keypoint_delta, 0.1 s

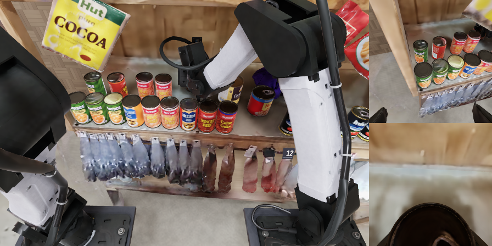R 35 436 634, 2 44 90, 100 -1 -2, 69. L -337 272 338, 28 48 83, 95 -1 -31, 86. Camera 494, 0 74 67, 100 0 0

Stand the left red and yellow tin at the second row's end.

R501501504514499501490497501 L500500500504500499496500501
